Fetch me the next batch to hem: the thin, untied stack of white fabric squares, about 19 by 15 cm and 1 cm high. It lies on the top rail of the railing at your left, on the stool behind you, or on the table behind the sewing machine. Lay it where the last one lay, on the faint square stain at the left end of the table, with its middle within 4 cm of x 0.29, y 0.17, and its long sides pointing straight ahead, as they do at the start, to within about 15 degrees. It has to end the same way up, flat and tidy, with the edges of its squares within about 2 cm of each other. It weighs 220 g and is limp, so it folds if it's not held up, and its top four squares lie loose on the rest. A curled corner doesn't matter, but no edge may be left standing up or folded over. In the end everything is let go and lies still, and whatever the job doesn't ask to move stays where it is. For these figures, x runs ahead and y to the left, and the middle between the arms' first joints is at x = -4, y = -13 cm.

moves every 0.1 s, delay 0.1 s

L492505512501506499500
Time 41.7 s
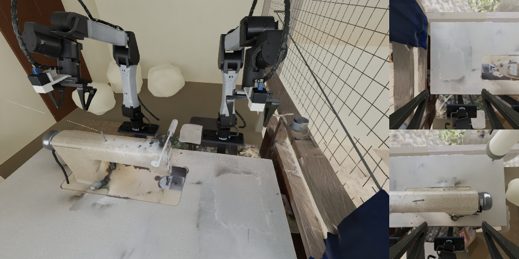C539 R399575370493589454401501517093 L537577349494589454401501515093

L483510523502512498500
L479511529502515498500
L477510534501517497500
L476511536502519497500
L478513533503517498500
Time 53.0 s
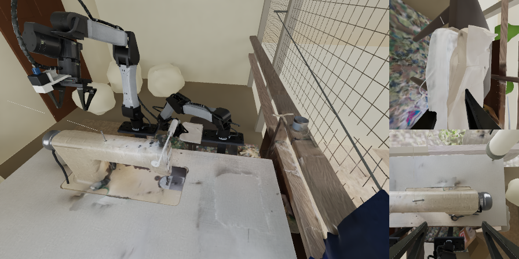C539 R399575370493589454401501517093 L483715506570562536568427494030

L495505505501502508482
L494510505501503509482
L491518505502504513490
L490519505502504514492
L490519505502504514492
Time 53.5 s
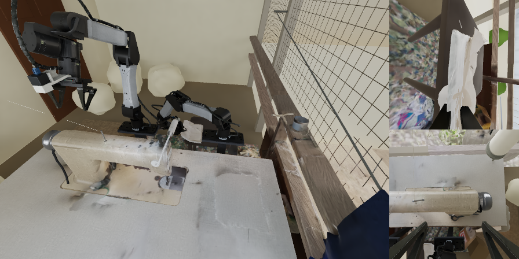C539 R399575370493589454401501517093 L484710506572558538563423496008

L490519505502504514493
L490520505502504514493
L490520505502504514492
L493506505502504513493
L495494505502504514493
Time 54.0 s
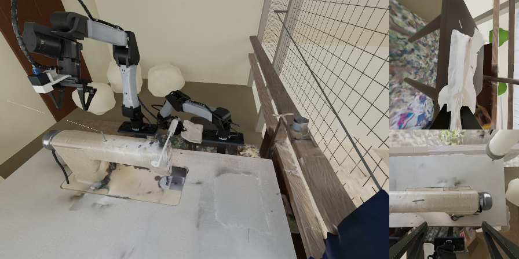C539 R399575370493589454401501517093 L484710506572558538564423496008

L499480505501504513493
L502469505500504512493
L500474504499502509493
L496480505500501506493
L491488506501499505493
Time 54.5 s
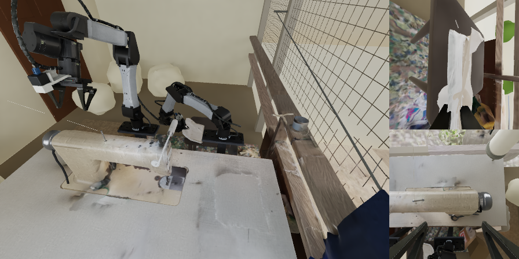C539 R399575370493589454401501517093 L487705506568564536570429492008

L492491505500499504493
L493491505500499503493
L493490505
L493490504
L494491504
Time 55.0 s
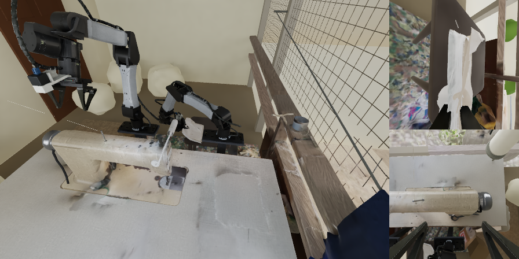C539 R399575370493589454401501517093 L487704506567565535572431492008

L496494504
L499498502
hold
L501502499
L501502499
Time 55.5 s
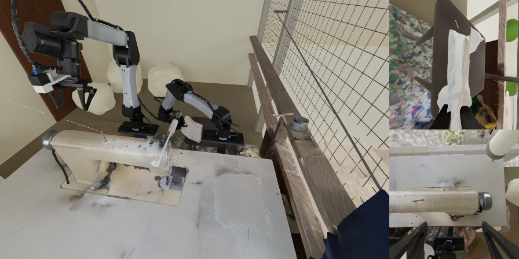C539 R399575370493589454401501517093 L485702507565566536573432492008

L502501499
L502501499
L502501499
L501501499
L501501499
L501501499
L502501499
L502501499
L502501499
hold
L501501499
hold
L504478496500498499493
L507455494500497499493
L505433490500493499493
L495420495503490502493
L488418493504485503493
L487423488505482502493
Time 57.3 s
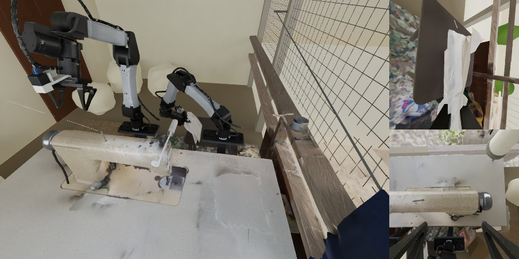C539 R399575370493589454401501517093 L490684501565566537572430499008

L489428482504478500493
L492431480504477498493
L492431479504475498493
L489430480505474498493
L488431478505473499493
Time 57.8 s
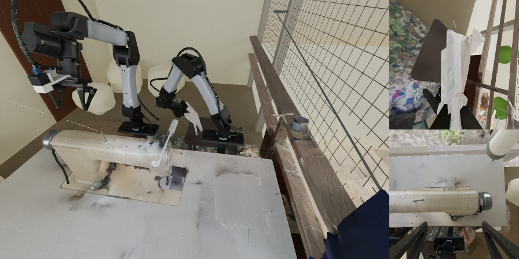C539 R399575370493589454401501517093 L488657490552567553570431518008

L488432477505473498493
L490435475505472497493
L492437474505473496493
L494440473505473496493
L495442473505473496493
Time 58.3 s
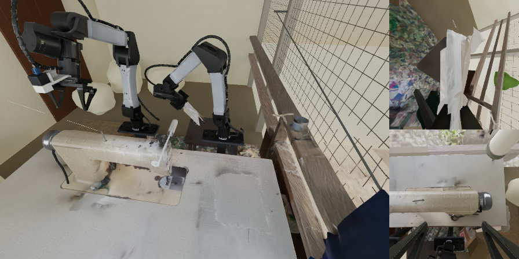C539 R399575370493589454401501517093 L484633478528566569561432540008

L496445473505473496493
L496446473505474496493
L496449473505474496493
L496450472505474496493
L496450472505474497493
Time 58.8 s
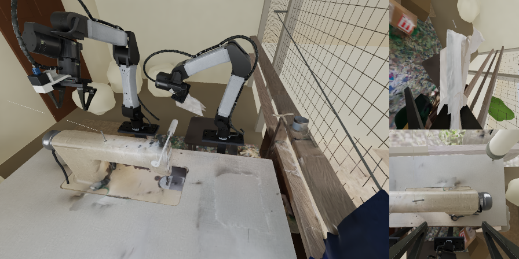C539 R399575370493589454401501517093 L483613464503565576541430558008

L494448473505474499493
L492446473505474501493
L490447472504475503493
L490449471504475503493
L491451470503475503493
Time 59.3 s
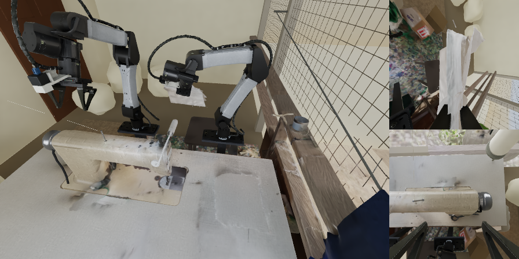C539 R399575370493589454401501517093 L483597452478563574516427566008

L491452469503474503493
L491452468502474503493
L491454467501474504493
L491455465500474504493
L491457464500474504493
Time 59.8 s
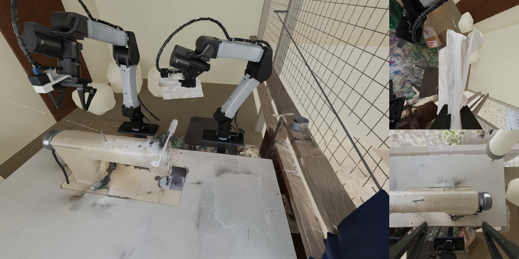C539 R399575370493589454401501517093 L481582439454561564491425565008

L492457463499474505493
L492459462499474505493
L493460460499474505493
L493461458499474505493
L493462456498474505493
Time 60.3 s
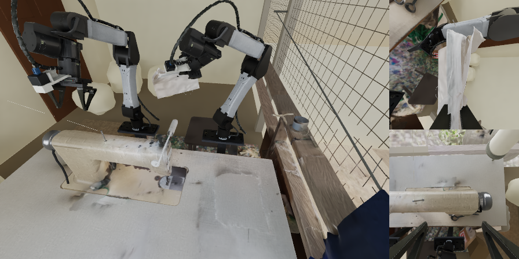C539 R399575370493589454401501517093 L481568425434560545469423556008

L494464454498475505493
L495465452498475506493
L497468451497475506493
L498469452497477506493
L498474463496483506493
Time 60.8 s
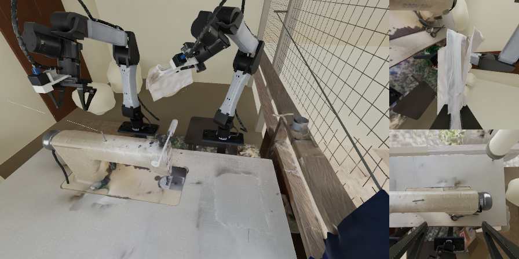C539 R399575370493589454401501517093 L481558408422558521452422540008

L500475462495484506493
L502475459495483506493
L502475459494484506493
L503476457493485506493
L505478457493485506493
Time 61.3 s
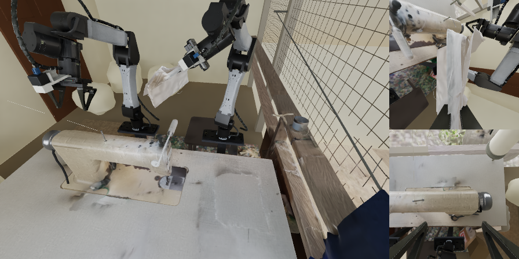C539 R399575370493589454401501517093 L483554394418558503445421525008

L507478455493484506493
L509479454492485506493
L511480453491486506493
L513480450491486506493
L508480462490492505493
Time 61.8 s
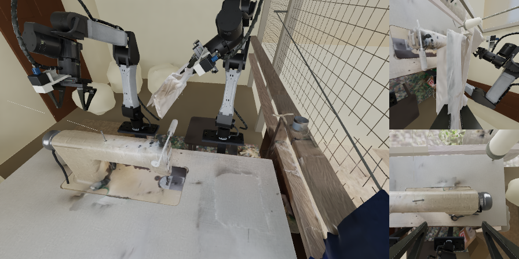C539 R399575370493589454401501517093 L489552379420558485441420509008

L510482463489493505493
L513484462488494504493
L519487456487492503493
L513487464487495502493
L514491465487497501493
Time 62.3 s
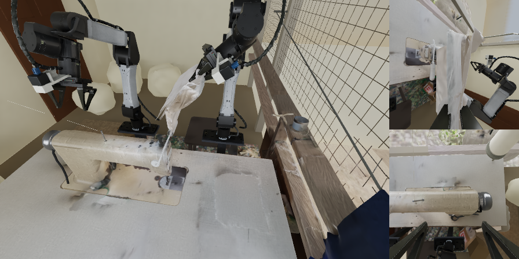C539 R399575370493589454401501517093 L497554365423558473440420497008

L518493465486498500493
L524497459487497500493
L518496466488499500493
L516501469488501499493
L517505472487502498493
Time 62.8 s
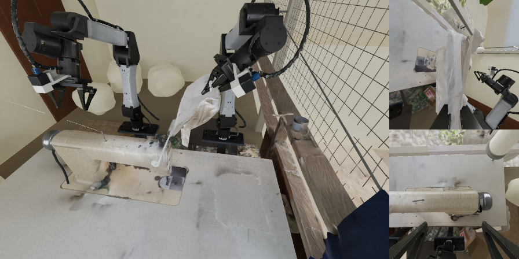C539 R399575370493589454401501517093 L504557355426559467439421494008

L523511469488502498493
L518509471489502498493
L515514471489504498493
L514518474488505498493
L517524473488506497493
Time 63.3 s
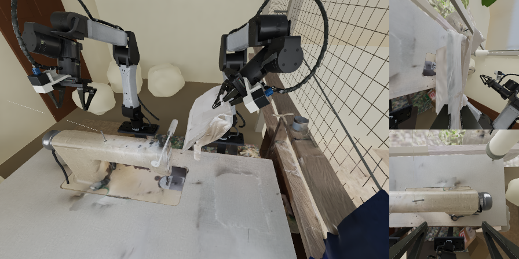C539 R399575370493589454401501517093 L512565349428561466437423494008

L514517475488505498493
L510520476488506498493
L507524479487507497493
L507531480488508497493
L506521481488507498493
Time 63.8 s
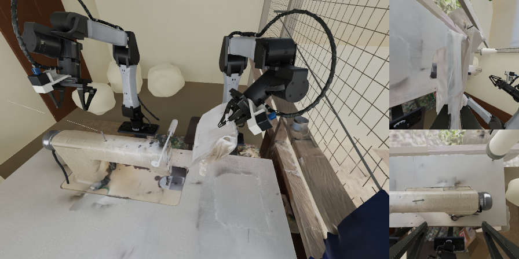C539 R399575370493589454401501517093 L516578345428563470435424498008

L505522481487506498493
L503527482487506498493
L502535485489507498493
L502522485488506498493
L501521484487505498493
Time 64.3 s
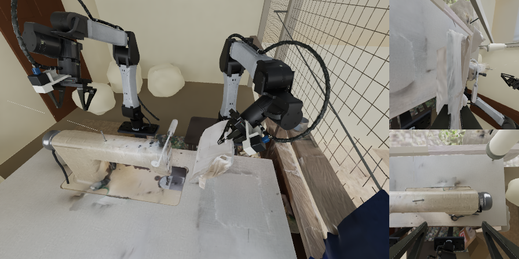C539 R399575370493589454401501517093 L517593345427564475433425502008

L501527485488505498493
L500537488490505499493
L500525487490504499493
L503525483489501500493
L506527479489498501493
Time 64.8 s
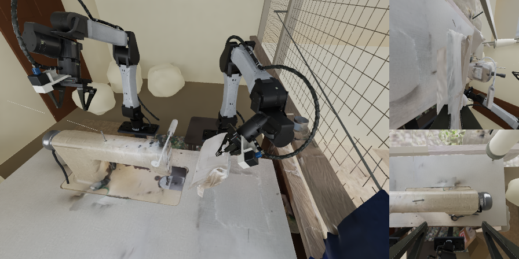C539 R399575370493589454401501517093 L517606345427564476433426506008

L508536480491496503493
L506524480491496503493
L517517478491497503493
L526512476489499502493
L535516477490500502493
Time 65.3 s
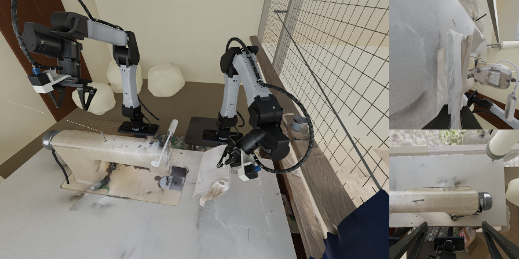C539 R399575370493589454401501517093 L519620344427563473434425503008

L527511481490502501493
L528510481489503498493
L532515483490503495493
L537522483492503494493
L529517487494502495493
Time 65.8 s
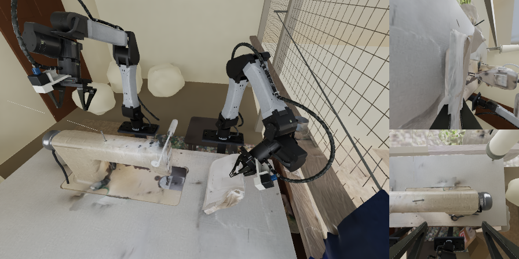C539 R399575370493589454401501517093 L531626340426560469436424505008

L528518489494503493493
L531519489494503492493
L535523487495503492493
L538527488495502491493
L533525490495502490493
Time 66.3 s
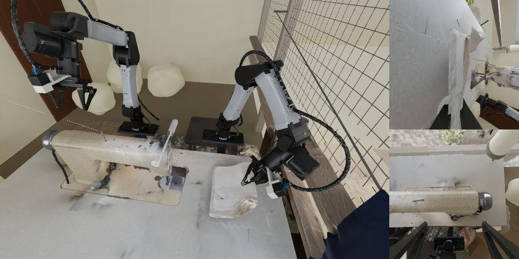C539 R399575370493589454401501517093 L541635337428562468433426507008

L528521490495503490493
L526517489495503491493
L523514489495502492493
L522512490496501493493
L519511491496501494493
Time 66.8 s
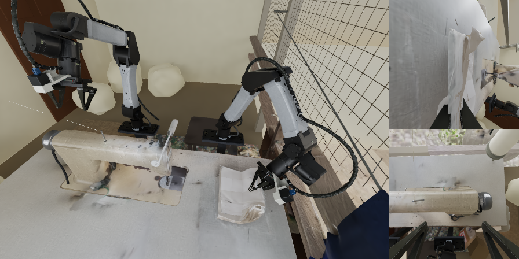C539 R399575370493589454401501517093 L548641336431565468429430510008

L520512491497501494493
L519513492498501494493
L519513493498500494493
L520513493499500494493
L520514494499500494493
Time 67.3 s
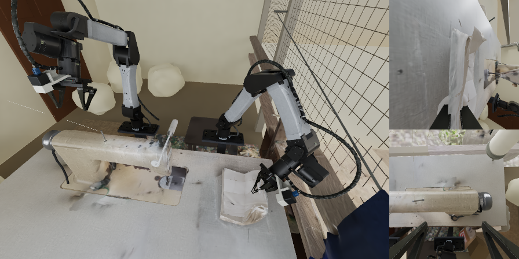C539 R399575370493589454401501517093 L551643335431565467429431512008

L519513494499500494493
L517513495499500493493
L516512495500500493493
L516512495500500493493
L516512495500500493493
L516512495500500493493
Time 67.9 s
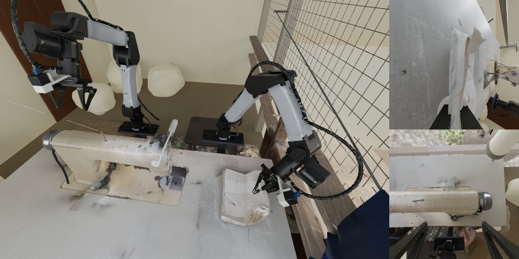C539 R399575370493589454401501517093 L552643335430564467430430512008

L515512496500500493493
L512510497499500493493
L509509498500501494493
L509509499500501494493
L509509499500501494493
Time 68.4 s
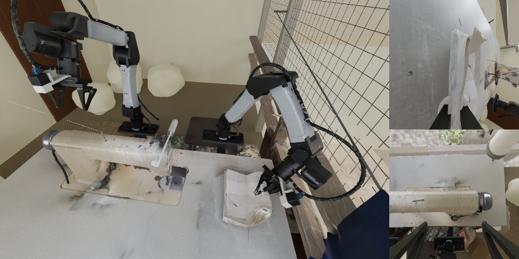C539 R399575370493589454401501517093 L553644334431564467430430511008

L508509499500501494493
L508508499500501494493
L501500499500501495493
L495491499500501497493
L489491500500501497493
L484492500
L482493501
L481494501
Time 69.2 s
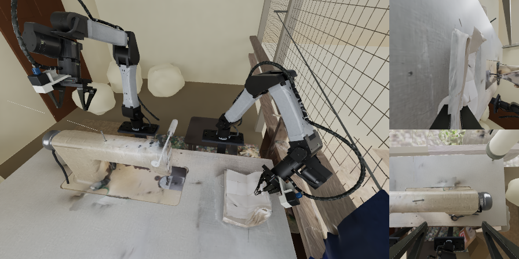C539 R399575370493589454401501517093 L553643334433566467427432512008

L481495502
L480497503501500503493
L479499504502500503493
L478501505502501504493
L477502505502501504493
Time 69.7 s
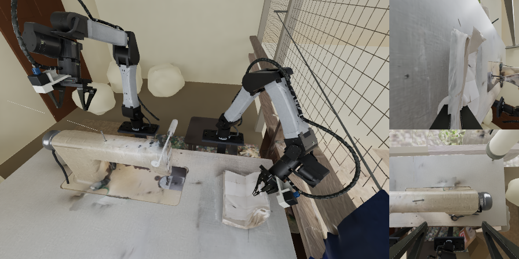C539 R399575370493589454401501517093 L551643333435568465425435512008

L479502506502502504493
L480502507503502503493
L481502507503502503493
L481502507503502503493
L481502507503503503493
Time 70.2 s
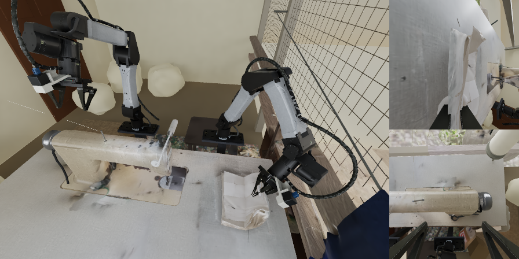C539 R399575370493589454401501517093 L550643332435567463425434512008

L481502508503503503493
L481502508503503503493
L482502508503503503493
L490500505503503502514
L498499501503503501500
L499499501503503501511
L497496501502503504500
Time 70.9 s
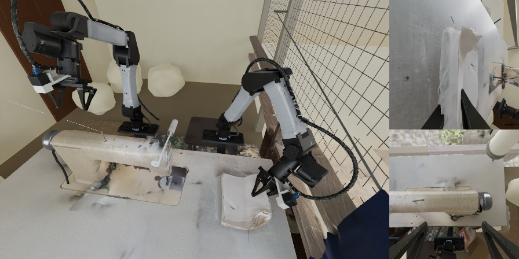C539 R399575370493589454401501517093 L551644332437569465424436511020

L493494502500502504517
L493494502500502504517
L495494502499501503525
L497493501499501502516
L505494499498501499512
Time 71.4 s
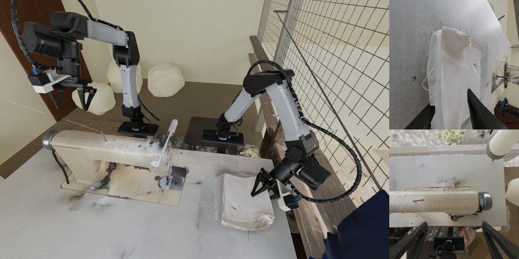C539 R399575370493589454401501517093 L553646332438571467422438511048

L513494496497502497500
L519493495497502495500
L521493495497502494500
L513484498497503493500
L504476501498503491500
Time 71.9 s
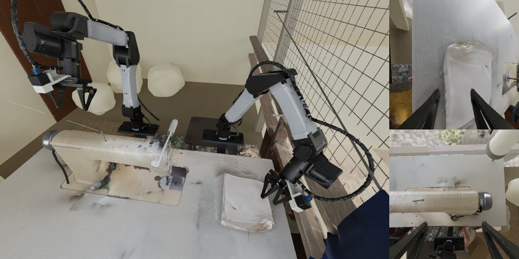C539 R399575370493589454401501517093 L564645329448577464415448512055

L491461504498503490500
L484443504497502489500
L474427505496502489505
L466424508497502491505
L465429511499501494500
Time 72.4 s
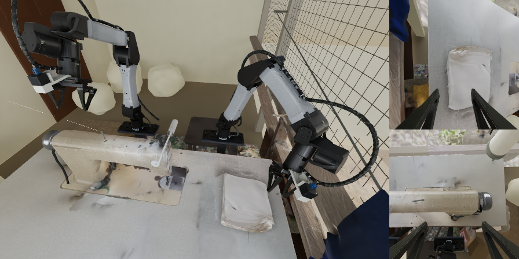C539 R399575370493589454401501517093 L566631329463585462407466515058

L467435513501500497500
L474456512
L479475512503500503500
L482490511503500505500
L483493509502501505500
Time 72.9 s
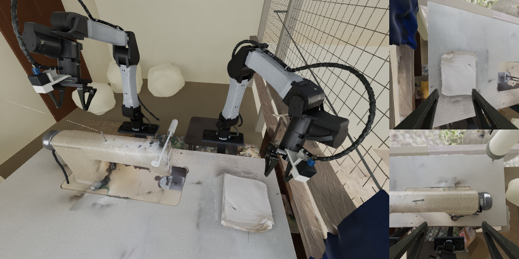C539 R399575370493589454401501517093 L561614331471587461404475515060

L484492506500501505500
L484492506499502505500
L485491504499502504500
L488492503498501504500
L491496502499501503500
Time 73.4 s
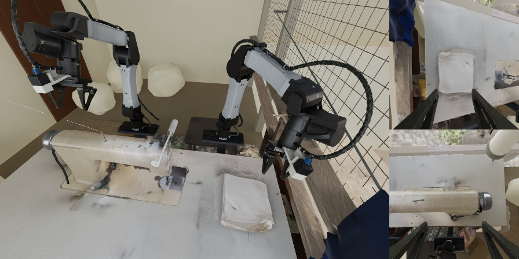C539 R399575370493589454401501517093 L558612332470588462405473515060

L495500501
L498503501
L499503500
hold
hold
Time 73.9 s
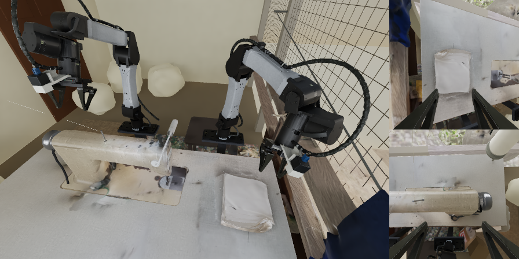C539 R399575370493589454401501517093 L556612333467587462406471515060

hold
hold
hold
hold
hold
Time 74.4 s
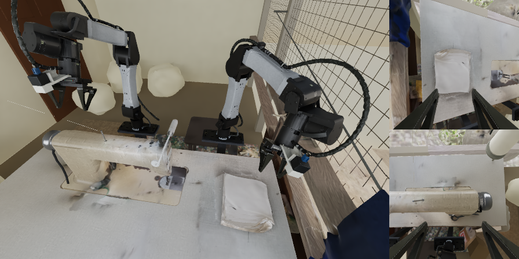C539 R399575370493589454401501517093 L556612333467587462406471515060

hold
hold
hold
hold
hold
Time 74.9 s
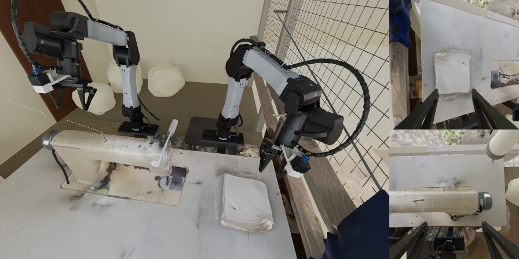C539 R399575370493589454401501517093 L556612332467586462406471515060

hold
hold
hold
hold
hold
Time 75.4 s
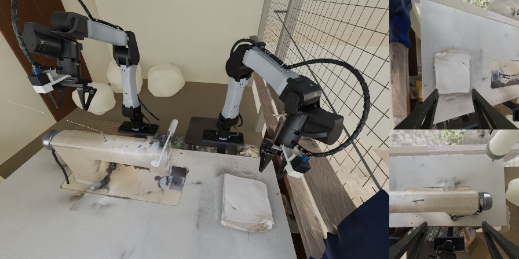C539 R399575370493589454401501517093 L556612332467586462405471515060

done
